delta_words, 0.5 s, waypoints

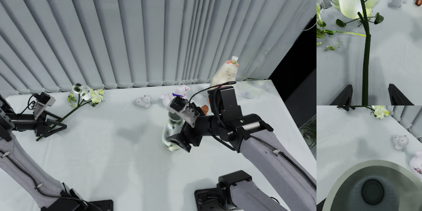R 56 554 303, -70 64 32, 43 2 90, 92. L -380 664 381, 73 61 32, 60 -34 -72, 57. Camera 688, 0 82 57, 100 0 0

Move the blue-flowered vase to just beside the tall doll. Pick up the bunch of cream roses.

R up 1 away 7 tipaway 1 cw 1 close 40 L left 2 down 4 away 6 tipaway 2 tipleft 1 close 41
